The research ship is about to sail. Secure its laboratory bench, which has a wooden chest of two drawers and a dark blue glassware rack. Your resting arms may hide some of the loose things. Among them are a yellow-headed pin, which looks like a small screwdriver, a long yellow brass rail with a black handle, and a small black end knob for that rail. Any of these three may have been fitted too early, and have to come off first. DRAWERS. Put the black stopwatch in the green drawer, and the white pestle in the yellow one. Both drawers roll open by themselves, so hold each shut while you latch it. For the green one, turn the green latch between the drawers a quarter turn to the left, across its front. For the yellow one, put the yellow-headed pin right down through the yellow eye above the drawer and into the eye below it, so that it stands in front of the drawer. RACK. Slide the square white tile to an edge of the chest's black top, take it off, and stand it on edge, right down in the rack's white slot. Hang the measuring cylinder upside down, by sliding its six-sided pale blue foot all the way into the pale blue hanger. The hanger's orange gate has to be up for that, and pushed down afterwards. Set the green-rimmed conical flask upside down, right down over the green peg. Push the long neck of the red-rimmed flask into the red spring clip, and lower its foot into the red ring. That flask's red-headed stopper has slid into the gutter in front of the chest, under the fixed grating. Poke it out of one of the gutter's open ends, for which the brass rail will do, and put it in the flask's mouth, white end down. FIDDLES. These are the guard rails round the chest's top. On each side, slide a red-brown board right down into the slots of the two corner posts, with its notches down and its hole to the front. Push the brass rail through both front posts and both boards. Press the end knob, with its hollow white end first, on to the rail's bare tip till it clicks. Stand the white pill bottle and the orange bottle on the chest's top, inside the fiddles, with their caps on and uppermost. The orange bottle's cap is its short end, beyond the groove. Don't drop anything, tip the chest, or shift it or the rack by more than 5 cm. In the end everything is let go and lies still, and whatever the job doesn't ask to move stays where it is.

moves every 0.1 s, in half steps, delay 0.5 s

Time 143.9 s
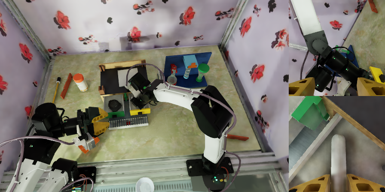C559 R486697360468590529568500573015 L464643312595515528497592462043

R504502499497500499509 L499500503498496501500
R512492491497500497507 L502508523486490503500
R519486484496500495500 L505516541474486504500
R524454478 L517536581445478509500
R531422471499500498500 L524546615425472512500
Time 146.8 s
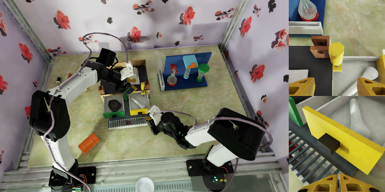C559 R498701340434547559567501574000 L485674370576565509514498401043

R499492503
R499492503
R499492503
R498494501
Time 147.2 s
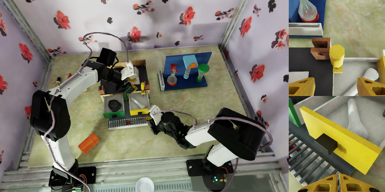C559 R499701340434547559567501574000 L486673370576564510514499401043

hold
hold
hold
L506502504
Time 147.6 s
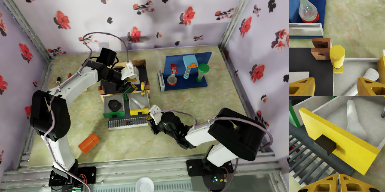C559 R499700340435546560568501574000 L486673370576564510514499401043

L512506508504498499500
L523514510
L529518508
L526524505
L519528503
L513528501
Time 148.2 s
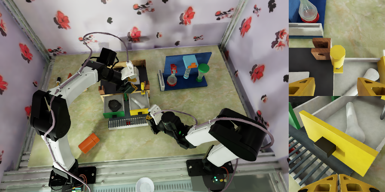C559 R499700340434546560568501573000 L486673371576564510514499401043

L511526500
L509528496
L507528495
L503532492493500505500
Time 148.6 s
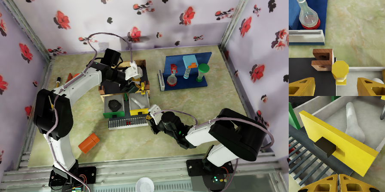C559 R499700340434546560568501573000 L491674372577563511513501401043

L504536488493500505500
L502534488493500505500
L500526489495500504500
L496524491495498504500
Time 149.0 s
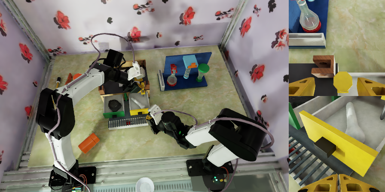C559 R499700340434546560568501573000 L494675373577562512513502401043

L494524491495498504500
L493524492495498504500
L492524490493498505500
L494520491495498504500
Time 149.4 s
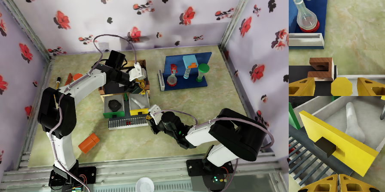C559 R499700340434546560568501573000 L495677372577562511513502401043

L496512495
L499506496
hold
hold
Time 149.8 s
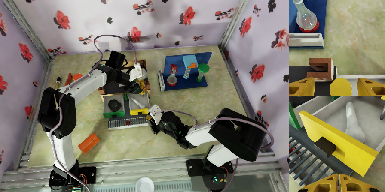C559 R499700340435546560568501573000 L495678372577563511513501401043

hold
hold
L500498500500500500460
L500498500500502500460
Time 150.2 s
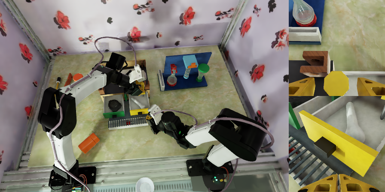C559 R499700340435546560568501573000 L494680371576564510514499401043

L500498500500502500478
L500498500500502500485
L500498500500500500485
L500498500500500500485
hold
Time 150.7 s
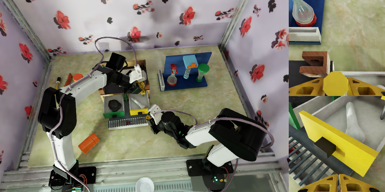C559 R499700340435546560568501573000 L494680371576564510514499401015

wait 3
L499496498498500501490
L498492494496500501490
L495478493
L495466493494500502490
L496452495
L496446495498502501490
L497452497
L497458499501500497490
L497470499
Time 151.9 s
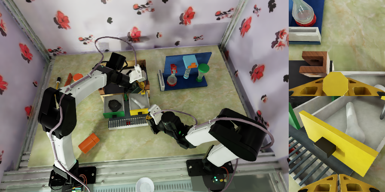C559 R499700340435546560568501573000 L494679371576565510514499401016

L497478499
L497478499
L497478499
L497478499
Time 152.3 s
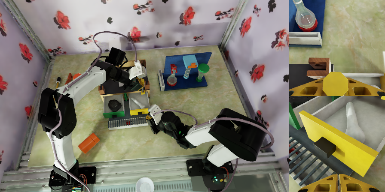C559 R499700340435546560568501573000 L494673371575565509514498401016

L499478498
L499480498
L499482498
L499484498
L501484497
L501484497
L501486497
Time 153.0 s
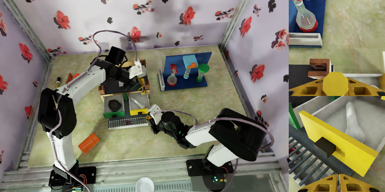C559 R499700340435546560568501573000 L494673371575565509514498401016

L501488497
L501492497
hold
hold
hold
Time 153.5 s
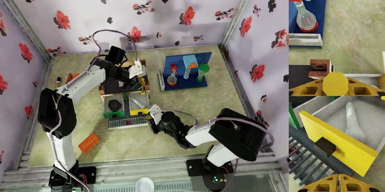C559 R499700340435546560568501573000 L494672371575565509514498401016

R500500515
R496500527
R498502527
R499512513
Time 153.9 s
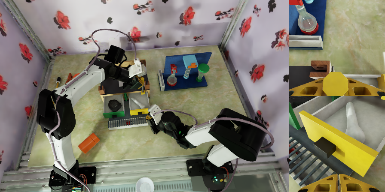C559 R498700341435546560568501573000 L494670371576565510514499401016

R499524496496494495500
R497524493496492495500
R497524493496494495500
R497520493497492497500
R497514493497492499500
R496506495500494500500
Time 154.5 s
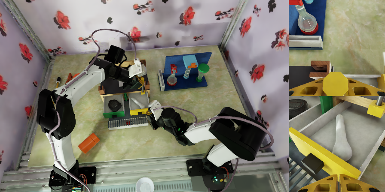C559 R499697345436543563571501571000 L494670371576565510514499401016

R494500513
R493500531
R491498549
R488490558
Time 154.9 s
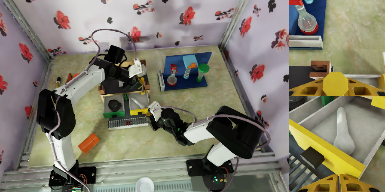C559 R499700345436546562570501572000 L494670371576565510514499401016

R489484565
R487482565506500504500
R487478570511500506500
R485476572515500511500
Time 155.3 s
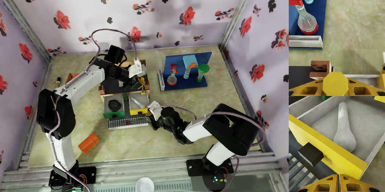C559 R498702346435547559568502573000 L494670371576565510514499401016

R487476555515500511500
R489478549515500511500
R492478546513502512500
R491478549513502512500
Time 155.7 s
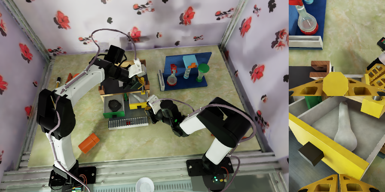C559 R497702356434547559568502573000 L494670371576564510514499401016

R493478542513502510500
R495480536510502509500
R496482534509504507500
R495482532509504505500
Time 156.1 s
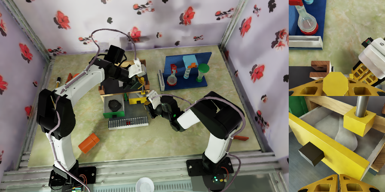C559 R496702362433543560567502574000 L494670371576564510514499401016

R496482534509504505500
R498484533509504505500
R498484533509504505500
R498484529509504505500
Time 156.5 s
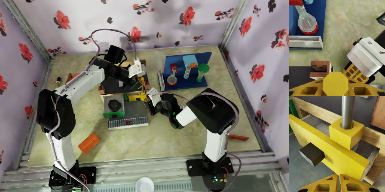C559 R495702366431539561567502574000 L494670371576564510514499401016

R498484522507504506500
R498484518506504504500
R500486517506504504500
R500486517506504504500
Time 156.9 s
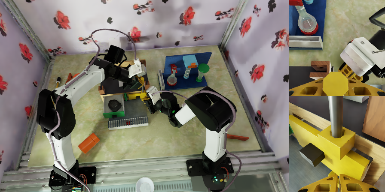C559 R495702369431538561567502574000 L494670371576564510514499401016

R500486517506504504500
R500486515506504504500
R501486513505504502500
R500486511503504503500
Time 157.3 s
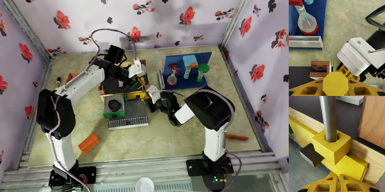C559 R495702370430537562567502574000 L494670371576564510514499401016

R499486509
R505486507
R509486505505502502500
R514486503505502502500
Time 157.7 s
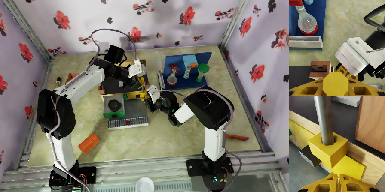C559 R495702371430536562567502574000 L494670371576564510514499401016

R520486501505504502500
R520486501505504502500
R518488502504506500500
R517490500504506500500
R517490500504506500500
R517490500504506500500
R517490500504506500500
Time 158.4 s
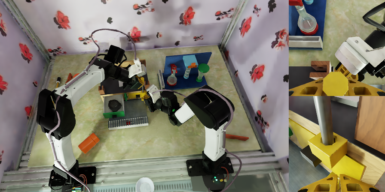C559 R495702371429536561566503575000 L494670371576564510514499401016

R513492506504506499500
R509494512
R506494510
R504494509
R504494509
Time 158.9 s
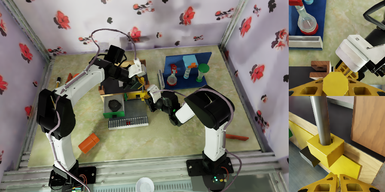C559 R495701371429535562566502575000 L494670371576564510514499401016

R504494509
R504494509
R504494509
R504494509
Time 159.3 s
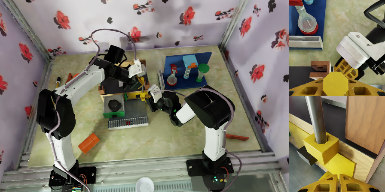C559 R496701371430534562567502574000 L494670371576564510514499401016

R504494509
R503494507
R501496508
R501496508
R501496508
R501496508
R501496508 L501508502
R501496508 L501514502502500499490
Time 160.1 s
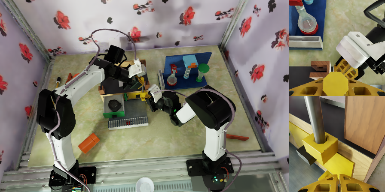C559 R497701371430535562567501574000 L494670371576564510514499401016

R501496508 L501516504
R501496508 L501518502
R501496508 L501516504
R501496508 L499516503
R501496508 L500518504
R501496508 L500520504
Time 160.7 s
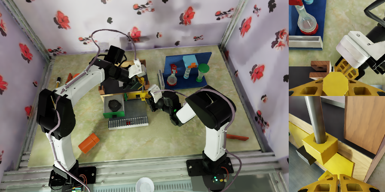C559 R497701371430535562567501574000 L494671371576564510514499401016

R500496506 L501522502
R500496506 L501522502
R501496508 L500524504
R501496508 L500522504
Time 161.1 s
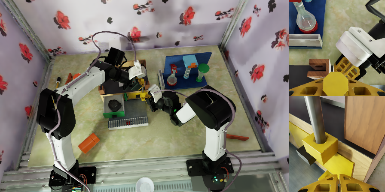C559 R497701371430535562567501574000 L494673371576564510514499401016

R501496508 L500524504
R501496508 L501528504
R501496508 L500528504
R501496508 L500530504
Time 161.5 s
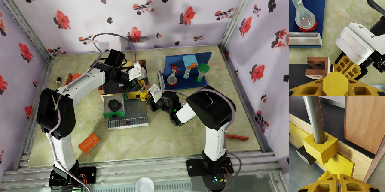C559 R497701371430535562567501574000 L494675371577564510513499401016

R501496508 L500532504
R501496508 L501534502
R501496508 L499530503
R501496508 L499528503
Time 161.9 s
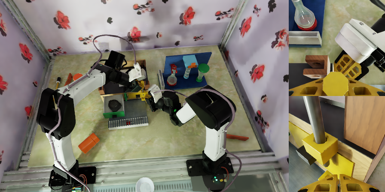C559 R497701371430535562567501574000 L494677371577563510513500401016

R501496508 L499524503
R500496506 L501522502
R501496508 L499522503
R501496508 L499522503
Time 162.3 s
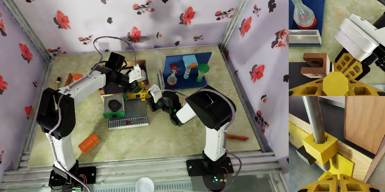C559 R497701371430535562567501574000 L494679371577563511513500401016

R501496508 L499522503
R501496508 L501520502
R500496506 L501514502
R501496508 L499508503
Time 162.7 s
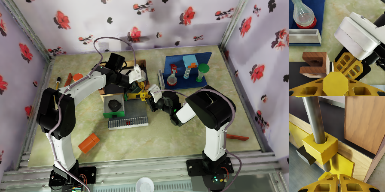C559 R497701371430535562567501574000 L494679371577563511513500401016

R501496508 L499506503
R501496508 L499510503
R500496506 L501516502
R501496508 L501518502
R501496508 L501518502
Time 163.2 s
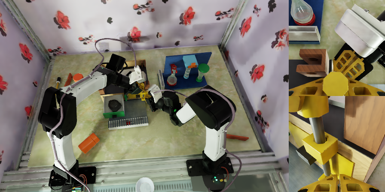C559 R497701371430535562567501574000 L494682371577563510513499401016

R501496508 L499518503
R501496508 L499518503
R501496508 L498520501
R501496508 L500514500
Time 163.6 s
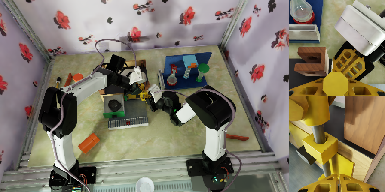C559 R497701371430535562567501574000 L494683371577564510513499401016

R501496508 L500510500
R501496508 L500504500
R501496508 L498504501
R501496508 L498504501
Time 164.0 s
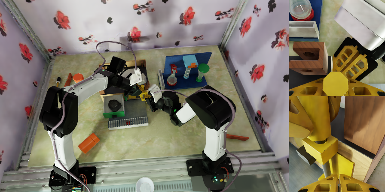C559 R497701371430535562567501574000 L494686371577564510513499401016

R501496508 L498504501
R501496508 L498504501
R501496508
R501496508
R501496508
R501496508
R501496508
R501496508
R500496506 L499504498499500503514
R501496508 L499506496497500503513
R501496508 L493498494495500504511
R501496508 L488486492493500505500
R506494500 L482460486491500506500
R510492494 L476432482491502506500
